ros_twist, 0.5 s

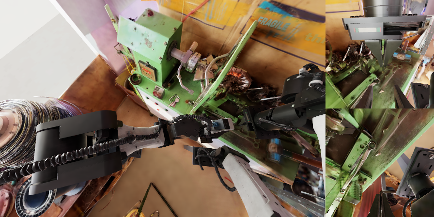R 139 -279 248, -2 4 -100, -98 -17 1, 4. L 126 -207 252, 19 -97 -14, -98 -20 1, 31. Camera 57 -2 666, 28 8 -96, 10 -99 -5

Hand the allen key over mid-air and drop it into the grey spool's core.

right_twist: {linear: {x: 0.000, y: 0.000, z: 0.000}, angular: {x: 0.00, y: 0.00, z: 0.00}}
right_gripper: {position: 0.000}
left_twist: {linear: {x: 0.007, y: -0.041, z: -0.003}, angular: {x: -0.01, y: 0.00, z: -0.02}}
left_gripper: {position: 0.030}
